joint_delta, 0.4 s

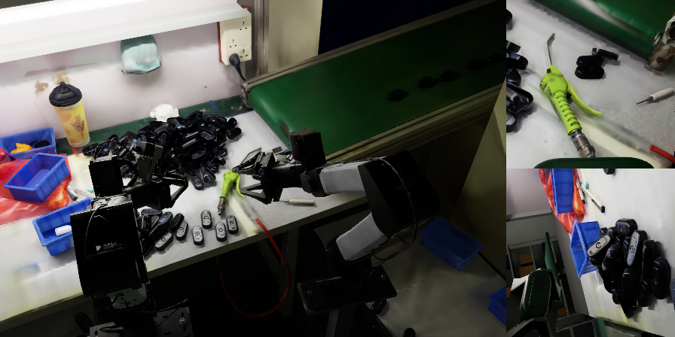R joints 13 64 22 14 -48 74, 258 -47 146, 42 85 -32, -22 -24 -94, 61. L joints 4 63 25 6 58 9, 276 106 158, 50 -81 -29, -75 -58 31, 56. Camera -576 127 935, 73 -18 -66, -24 -97 0

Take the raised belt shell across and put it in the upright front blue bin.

R538522646290658396509 L560468613229388552496
